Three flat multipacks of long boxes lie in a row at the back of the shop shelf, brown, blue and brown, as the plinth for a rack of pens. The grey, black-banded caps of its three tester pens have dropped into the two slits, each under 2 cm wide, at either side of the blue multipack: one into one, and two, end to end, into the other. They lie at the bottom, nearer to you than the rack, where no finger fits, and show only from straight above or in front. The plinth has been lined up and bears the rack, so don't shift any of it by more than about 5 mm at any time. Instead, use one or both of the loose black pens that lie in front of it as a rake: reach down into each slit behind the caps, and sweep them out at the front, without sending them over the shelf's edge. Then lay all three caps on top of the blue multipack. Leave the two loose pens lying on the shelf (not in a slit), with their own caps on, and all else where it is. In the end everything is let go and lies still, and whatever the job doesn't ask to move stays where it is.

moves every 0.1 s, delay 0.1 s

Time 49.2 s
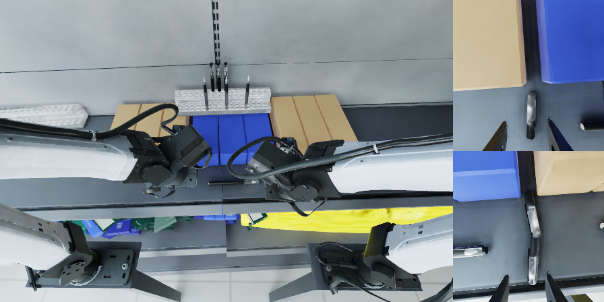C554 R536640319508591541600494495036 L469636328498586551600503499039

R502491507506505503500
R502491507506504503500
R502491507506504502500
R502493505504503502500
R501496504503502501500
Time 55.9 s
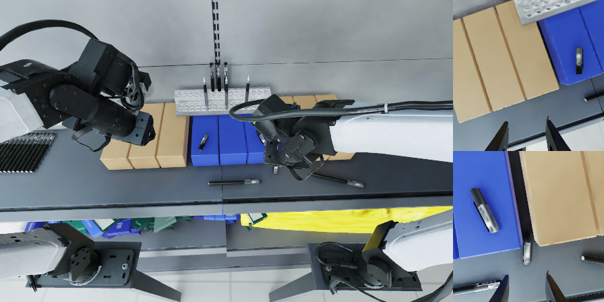C554 R536628335509589545599497486035 L451604337511586549596503473036

R502519496 L500498497
R502518496 L500497498
R502517497499500497500 L500497498
R502515497 L500497499
R502514497 L500497500
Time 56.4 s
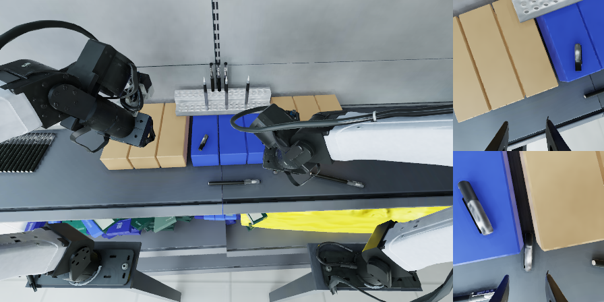C554 R535634335508589546599499485036 L451604336513587548596502471036

R502514497
R501513497
R502511496
R502508496
R502506497
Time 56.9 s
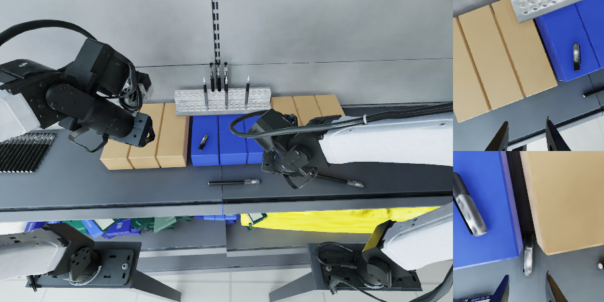C554 R536636335508589545599499485035 L451604336513587548596502470036

R501505497
R501506497
R501505497
R500503498
hold
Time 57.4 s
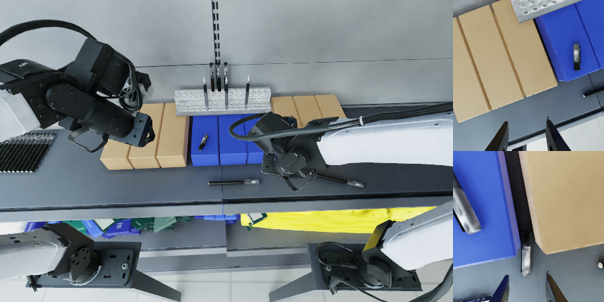C554 R536638334510589545599497485036 L451604336513587548596502470036

hold
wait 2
R499505501500501500495
R498509502500502500495
R499509501
R501508500
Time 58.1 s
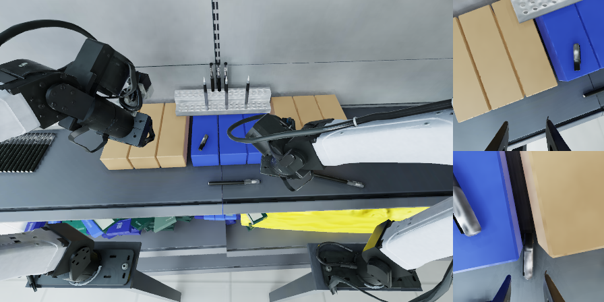C554 R535640335510589545599496484032 L451604336513587548596502470036

R501507500
R501509500
R501508500
R501507500
R501507501
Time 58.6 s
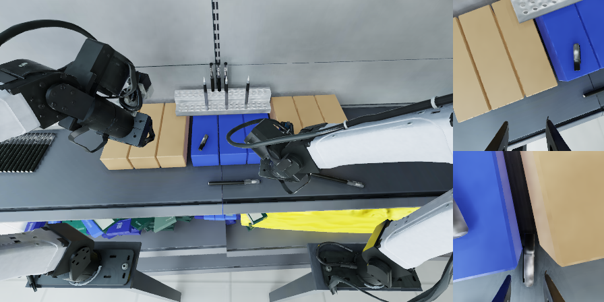C554 R535643335510589545599497484032 L451604336513587548596502470036

R502505501
R502504500
R502503500
R501502501
R502502500
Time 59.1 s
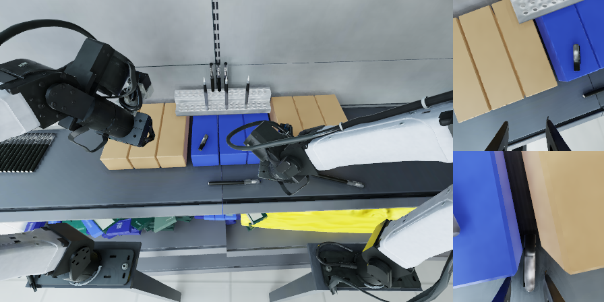C554 R535645335510589545599497484032 L451604336513587548596502470036

hold
hold
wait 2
R501500501500500500469
R501501501500500500469
R501501500500500500489
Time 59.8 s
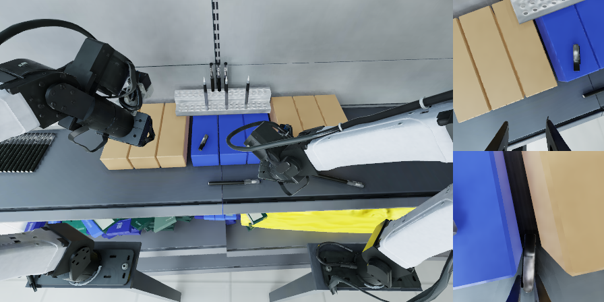C554 R535645335510589545599497484012 L451604336513587548596502470036

R501501500500500500489
R501501500500500500489
R501500499
R501499496
R501498492
R501498487
R501497483
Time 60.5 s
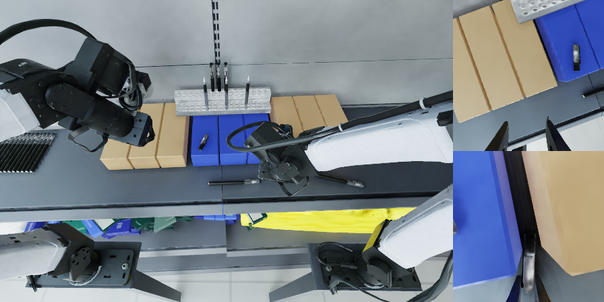C554 R535645334510588546599497484012 L451604336513587548596502470036

R500494481
R499492480
R498484484
R497476489501502503490
R492463497502498504490
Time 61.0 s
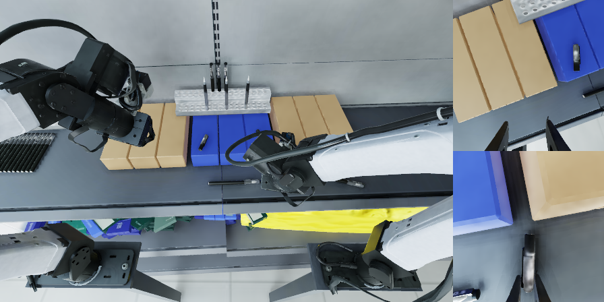C554 R537644326513589543599492485012 L451604336513587548596502470036

R485452505504493505490
R477443511505489507490
R475440512504485507490
R479457508503488506490
R483472506502492505490
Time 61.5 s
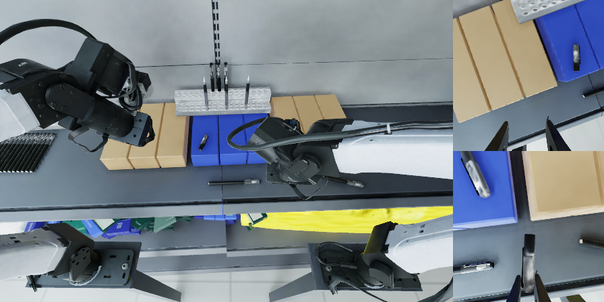C554 R536630326510589544599493493012 L451604336513587548596502470036

R489483503501495504490
R490485504501497504490
R489485505502498505490
R489484505502498505490
R492487504502499504490
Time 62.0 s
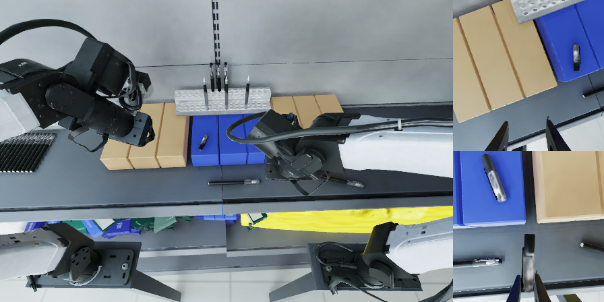C554 R535627326507589545600494497012 L451604336513587548596502470036

R495491502501499503490
R498496501
hold
hold
hold
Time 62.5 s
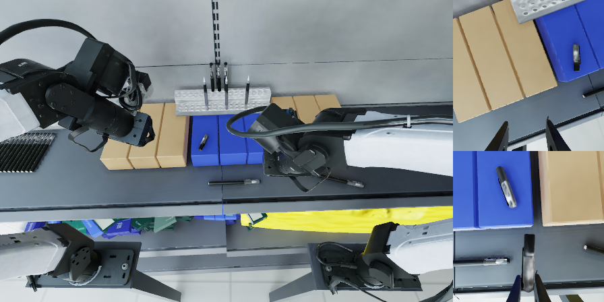C554 R533625327503589546600497499012 L451604336513587548596502470036

hold
R492499506501498500490
R485499512501496500490
R475500521500493500490
R470504525499491498490
R472506524498491498490
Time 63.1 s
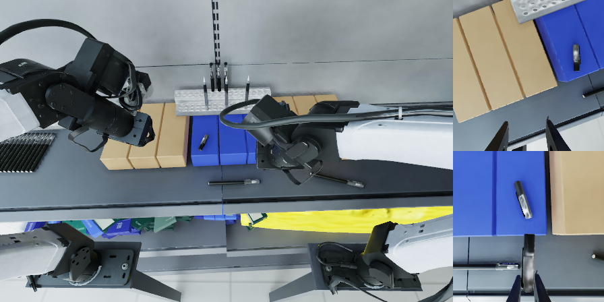C554 R525622333499588547600499504012 L451604336513587548596502470036

R472506524498490498490
R470506526499490498490
R472507525499490498490
R472508525499490498490
R471508526498490498490
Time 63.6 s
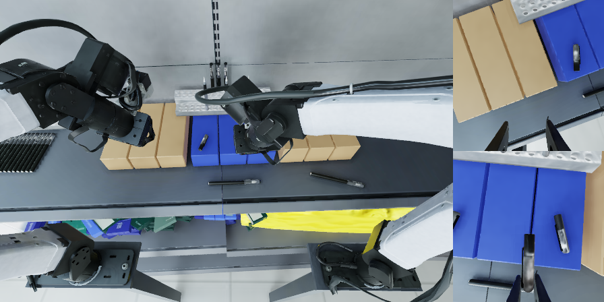C554 R514622342494588547599498515012 L451604336513587548596502470036

R472508525498491498490
R478518521498492498490
R485528518498494498490
R493529511498496498490
R499526505498498498490
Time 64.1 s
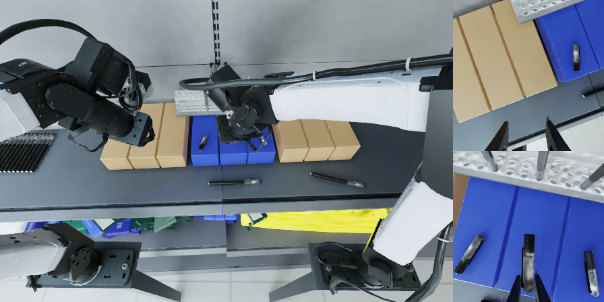C554 R504624351490588547597498525012 L451604336513587548596502470036

R501519502
R504519500497500498490
R506521498496500497525
R506521498496501497525
R506519498497501497518
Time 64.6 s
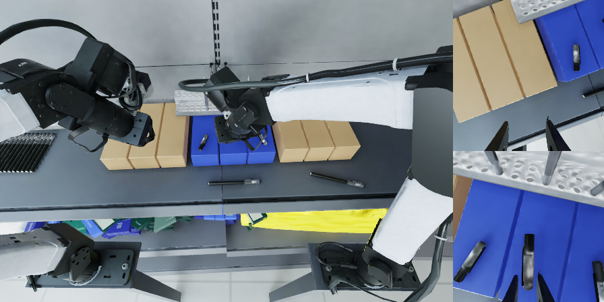C554 R502625352487587547596499527035 L451604336513587548596502470036

R506519498497501497500
R507502497497501497500
R507487496497501497500
R512478489
R514471484
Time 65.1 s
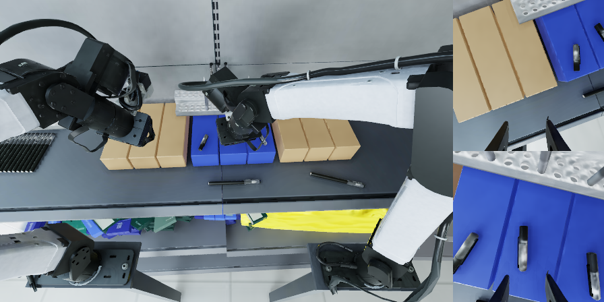C554 R505624350492590544596496527035 L451604336513587548596502470036

R519473478
R518487481
R518501480498501498500
R517508479497501496500
R517507479497501497500
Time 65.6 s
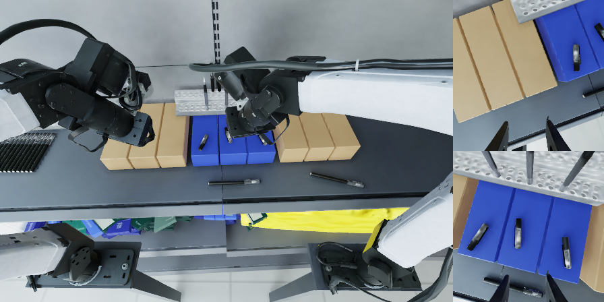C554 R510612346488588547596499527035 L451604336513587548596502470036

R514503482
R513504485
R511507486498502498500
R511509486498502497500
R511509486498502497500
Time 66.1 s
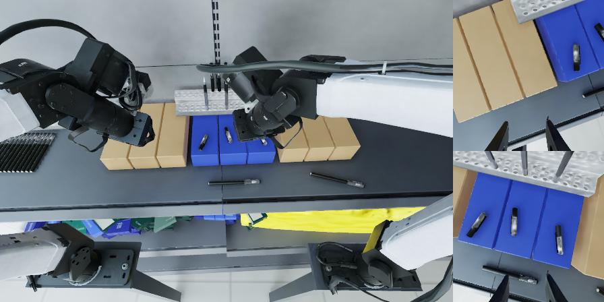C554 R513610341488588546596499528035 L451604336513587548596502470036

R511508487498502497500
R511508489498502498500
R509510491499502498500
R508512492498502497500
R507513493498502497500
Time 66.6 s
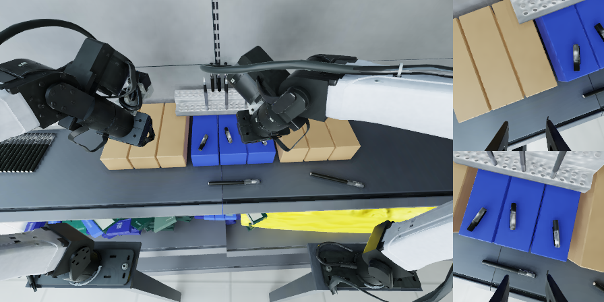C554 R515608339488588546596499528035 L451604336513587548596502470036

R506513494498502497500
R506512494498502497500
R506512494498502497500
R505510495
R503507498
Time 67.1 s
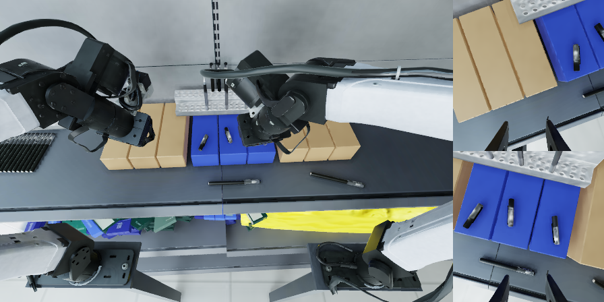C554 R516610337490589545596498526035 L451604336513587548596502470036

R502504499
R501502500
hold
hold
hold
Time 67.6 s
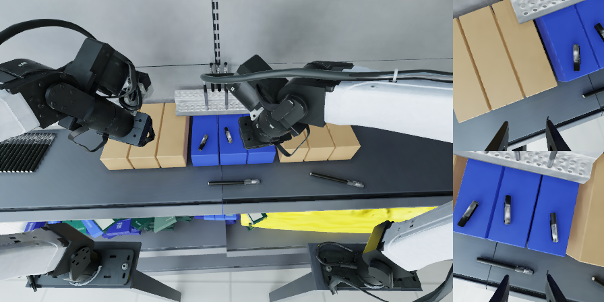C554 R517611337491589545597497526035 L451604336513587548596502470036

hold
hold
hold
hold
hold
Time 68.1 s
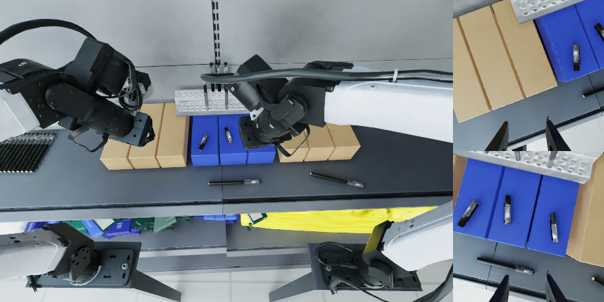C554 R517611337491589545597497526035 L451604336513587548596502470037

hold
hold
hold
hold
hold
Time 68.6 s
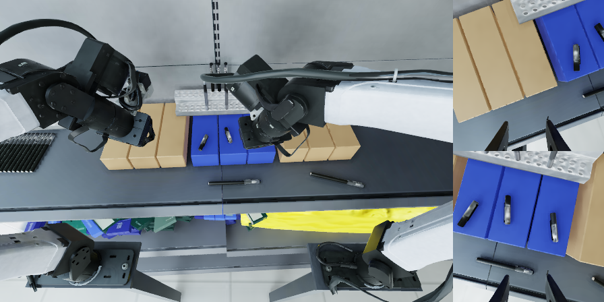C554 R517611337491589545597497526035 L451604336513587548596502470037

done
